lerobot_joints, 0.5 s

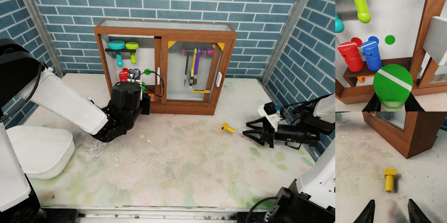R joints -34 112 49 -33 -67 -96, 312 -323 49, 48 79 -39, 86 -51 1, 46. L joints -42 103 39 48 -35 -10, 390 78 136, 97 -11 -24, -11 -99 0, 34. Camera -118 -12 522, 74 -2 -68, 1 -100 3
{"right_j1.pos": -33.6, "right_j2.pos": 111.5, "right_j3.pos": 49.4, "right_j4.pos": -32.7, "right_j5.pos": -67.1, "right_j6.pos": -96.1, "right_grip.pos": 50, "left_j1.pos": -42.3, "left_j2.pos": 103.3, "left_j3.pos": 38.9, "left_j4.pos": 47.7, "left_j5.pos": -34.6, "left_j6.pos": -9.6, "left_grip.pos": 36}

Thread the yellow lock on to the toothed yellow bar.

{"right_j1.pos": -27.4, "right_j2.pos": 111.0, "right_j3.pos": 40.2, "right_j4.pos": -5.1, "right_j5.pos": -66.7, "right_j6.pos": -74.9, "right_grip.pos": 49, "left_j1.pos": -37.8, "left_j2.pos": 111.6, "left_j3.pos": 48.6, "left_j4.pos": 48.1, "left_j5.pos": -30.6, "left_j6.pos": -9.0, "left_grip.pos": 0}
